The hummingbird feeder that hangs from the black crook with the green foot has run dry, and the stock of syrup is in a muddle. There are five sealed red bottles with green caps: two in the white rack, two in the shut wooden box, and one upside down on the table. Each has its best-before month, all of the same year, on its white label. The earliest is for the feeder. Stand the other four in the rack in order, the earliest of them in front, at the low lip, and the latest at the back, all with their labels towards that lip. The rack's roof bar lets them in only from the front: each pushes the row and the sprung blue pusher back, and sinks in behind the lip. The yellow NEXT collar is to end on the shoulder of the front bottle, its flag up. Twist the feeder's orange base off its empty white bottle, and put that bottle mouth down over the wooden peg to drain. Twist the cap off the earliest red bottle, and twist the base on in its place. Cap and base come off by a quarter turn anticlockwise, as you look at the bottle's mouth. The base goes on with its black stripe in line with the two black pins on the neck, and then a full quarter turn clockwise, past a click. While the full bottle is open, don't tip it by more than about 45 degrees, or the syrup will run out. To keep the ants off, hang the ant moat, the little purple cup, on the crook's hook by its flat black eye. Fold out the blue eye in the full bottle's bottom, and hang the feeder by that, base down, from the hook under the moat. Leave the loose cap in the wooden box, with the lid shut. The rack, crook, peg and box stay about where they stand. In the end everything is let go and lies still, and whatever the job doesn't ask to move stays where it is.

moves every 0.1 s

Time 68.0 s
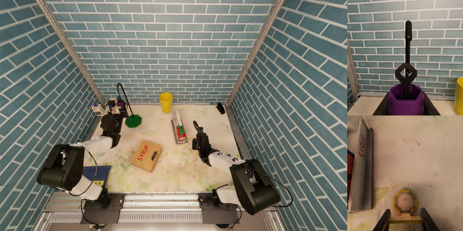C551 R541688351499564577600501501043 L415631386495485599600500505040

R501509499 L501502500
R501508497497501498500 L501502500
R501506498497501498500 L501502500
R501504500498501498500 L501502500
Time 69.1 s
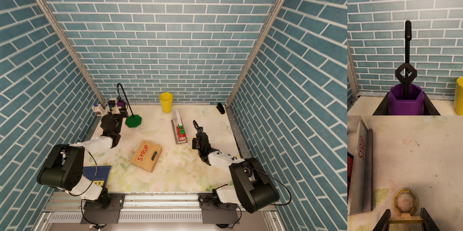C551 R541688352499564576600500500043 L415631386496485599600500505040

R502501500
R502501500500501500523
R502501500500501500523
R500499501501500500514
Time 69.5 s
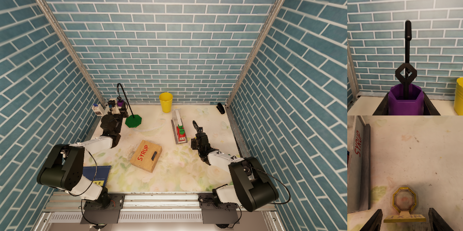C551 R541690351501566575600499500065 L415631386496485599600500505040

R499496502
R499495503
R499495503
R499495503
R499496502
R499497502
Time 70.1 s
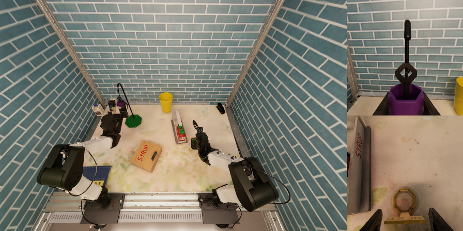C551 R541689352500565576600500500066 L415632386496485599600500504040

R499498500
hold
hold
hold
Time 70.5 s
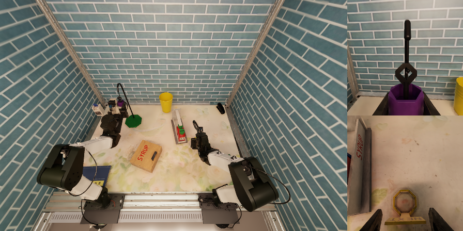C551 R541689352500565576600500500066 L415632386496485599600500504040

hold
hold
hold
hold
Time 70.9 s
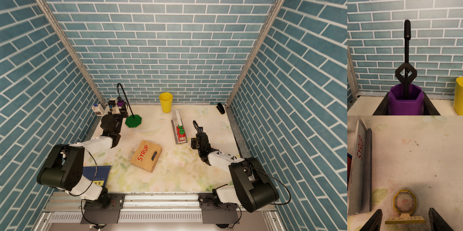C551 R541689352500564577600500500066 L415632386496485599600500504040

hold
hold
R501497485497500499500 L500500500500500500523
R502492471496501499500 L500501500500500500523
R503491462494501498500 L500497500502500500514
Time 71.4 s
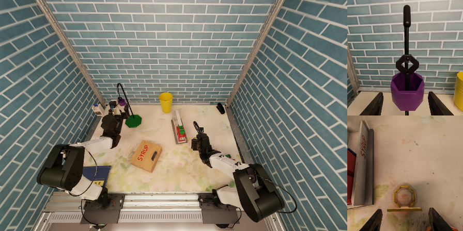C551 R541685348499564577600500501066 L415635386496490599600501504062

R495485471496500499500 L500487500505500500500
R488484481498500499500 L500486500506500500500
R483481489499500500500 L500486500506500500500
R475479499502498501500 L500487500505500500500
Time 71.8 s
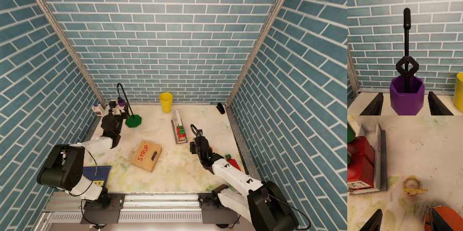C551 R537680341497563577600499505066 L415635386496489599600501504062

R469477507505498502500 L500490501504500500500
R466481510506497503500 L500493501
R471487510504498502500 L500495501
R475488510504499502500 L500497501
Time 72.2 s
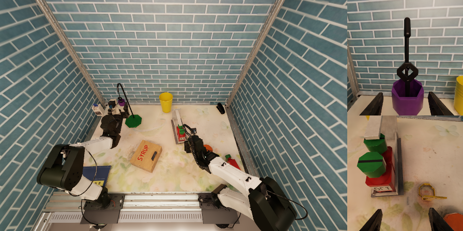C551 R526676342491560579599500512066 L415632386496485599600501504062

R477486509504499502500 L501499501
R479487508504499502500 L501500501
R482489508503499502500
R485491507503499502500
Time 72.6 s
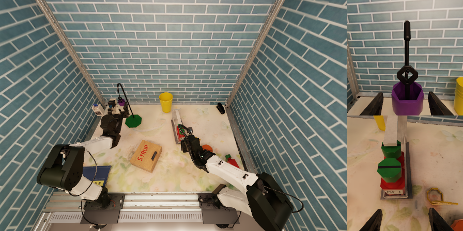C551 R521674343487559580599500515066 L415631386496484599600501504062

R486491507503499502500 L500502501
R486491506503499502500 L500503501
R485491507 L500503501
R485491507502499502500 L500502500
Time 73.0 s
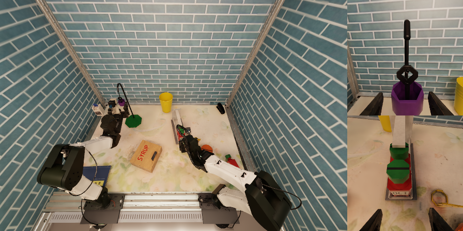C551 R518674343485558580598500518066 L415632386496485599600501504062

R488491507
R492492506
R493493505
R493493505
R493493505
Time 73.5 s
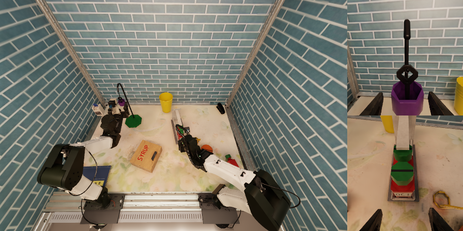C551 R517673343485558580598500519066 L415632386496485599600501504062

R494493506
R496495505
R498498503
hold
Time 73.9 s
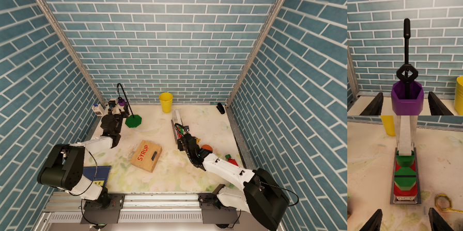C551 R515671344484557581598502518066 L415632386496485599600501504062

hold
hold
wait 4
R500506506 L501502485
R499512513 L503504470
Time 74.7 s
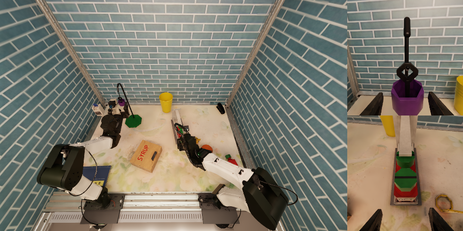C551 R515671345484556581598502518066 L415632386496486599600501504062

R499517518500501499500 L504505458
R498517521 L508504456500500501500
R497514522 L510507458498500502500
R496511522503498502500 L509514462495500503500
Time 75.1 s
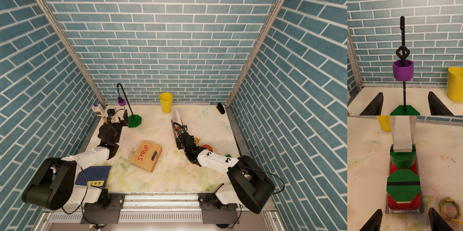C551 R514680351487558580599500515066 L418635371498488599600502503062

R495511521503498502500 L514520465490501504500
R494511520502497502500 L519524467486501505500
R493512520502497502500 L523527467483502506500
R495507515502497501500 L514526476485501505500
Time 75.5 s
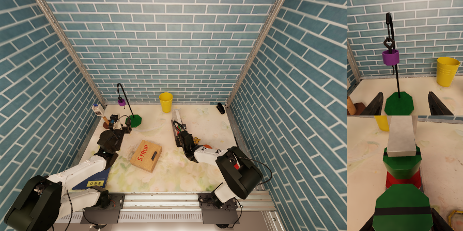C551 R513684356487557581599501515066 L425637362502495600600505498062

R497503509502497501500 L512531476483500506500
R499498504 L514536474481500507500
R500498502 L522538468480502508500
L513530475485501506500
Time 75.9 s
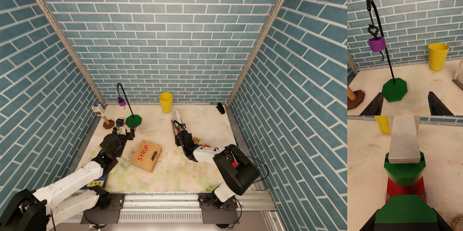C551 R512684358485555582599502516066 L433642353507510599599511492062

L510530475483499506500
R501502500 L512531472481498505500
R501502499 L517527468480498505500
R501502498 L518523468482498505483
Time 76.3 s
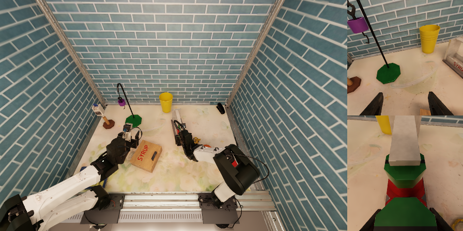C551 R512684359484555582598502518066 L440649344510527596598515486058

R501502498 L514523469482497505483
R501502499 L514528467482498506491
R501502499 L506522476486497505500
R502502499 L507521476487497505500
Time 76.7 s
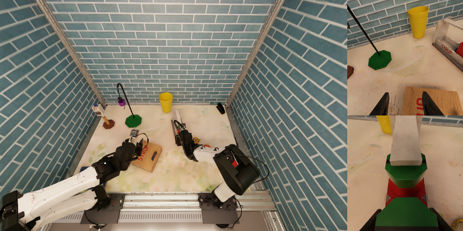C551 R512684359484555582598502518066 L447655335512542590596517480045

R501502499 L510521474486497505500
R501502499 L518521468485499505500
R501502498 L509515477489497504500
R501502499 L506516478489497505500
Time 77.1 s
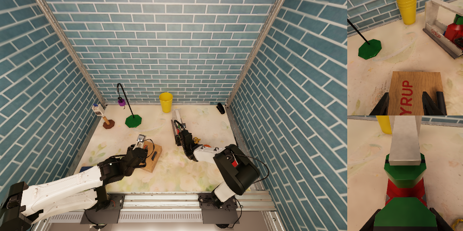C551 R512684358484556582598502518066 L455660326513554583595518473045

R501501499 L508517475487497505500
L515518472486499505500
L512516476489499504500
R500500499499501500471 L508515480490498504500
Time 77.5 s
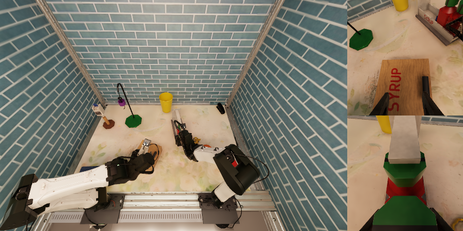C551 R513685358484556581598502518066 L460663319513563577594518470045

R500500499499501500471 L507514482491499503500
R500500499499501500484 L510511484492500502500
R501500500499501500491 L508510485493500502500
R501500500499501500491 L506509488494500502500
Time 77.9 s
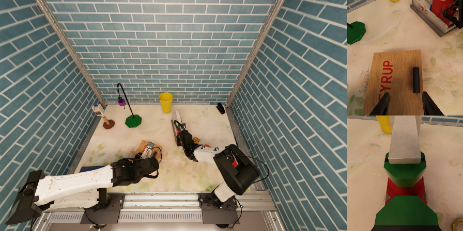C551 R512685358484556581598502518046 L464667314512569571593518467045

R501500500500501500491 L505507490495499501500
L504507491495499501500
L505506492496500501500
L505506492496500502500
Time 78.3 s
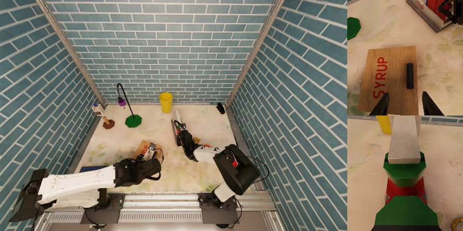C551 R512685358484556581598502518046 L466668312513571569592517466045

L505506492496500502500
L503505494497500502500
L500504495
L498503497
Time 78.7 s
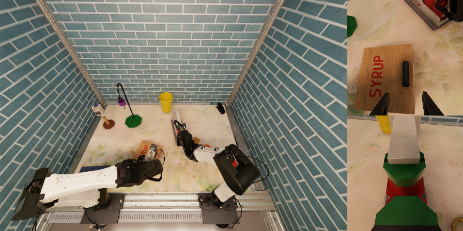C551 R513685358484556582598502518046 L468669311513573567592516464045

L498503497
L498503497
L498503498
L498502498
hold
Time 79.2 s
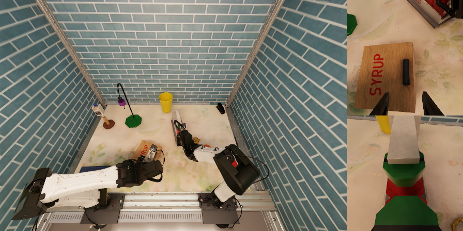C551 R513685358484556582598502518046 L467669310512574566592517465045

hold
hold
hold
hold
L501508509
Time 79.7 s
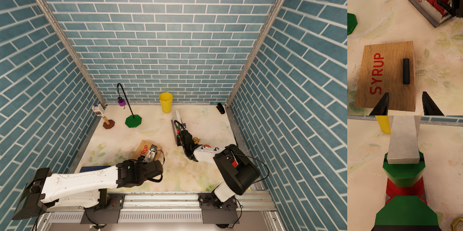C551 R513685358484556582598502518046 L467669310512574566592517465045

L501517516500499500500
L502516514
L500520515
L501520514
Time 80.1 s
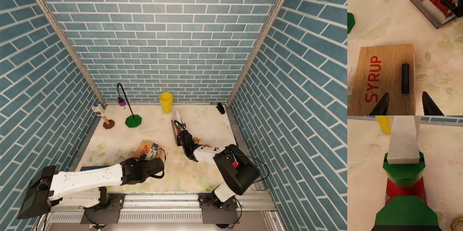C551 R513685358484556582598502517046 L468673314511574566593517466045

L501520515501501499500
L500516511
L501513509
L501511509
